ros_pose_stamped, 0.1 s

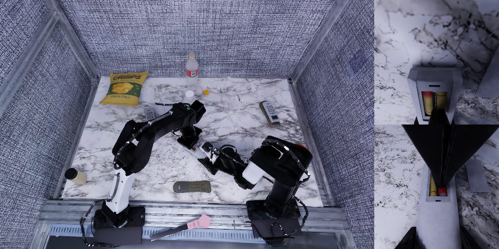R 242 -50 14, 56 66 -51, 76 -65 0, 44. L 285 -6 37, -16 -18 -97, 76 -65 -1, 0. Camera -100 20 882, 51 0 -86, -5 -100 -3
right_pose: {position: {x: 0.2416, y: -0.0505, z: 0.0140}, orientation: {x: -0.788, y: -0.365, z: -0.452, w: 0.207}}
right_gripper: {position: 0.0441}
left_pose: {position: {x: 0.2853, y: -0.0065, z: 0.0372}, orientation: {x: 0.902, y: 0.414, z: -0.110, w: 0.047}}
left_gripper: {position: 0.0000}

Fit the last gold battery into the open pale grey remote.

right_pose: {position: {x: 0.2415, y: -0.0503, z: 0.0141}, orientation: {x: -0.787, y: -0.365, z: -0.451, w: 0.208}}
right_gripper: {position: 0.0204}
left_pose: {position: {x: 0.2852, y: -0.0082, z: 0.0384}, orientation: {x: 0.902, y: 0.413, z: -0.113, w: 0.052}}
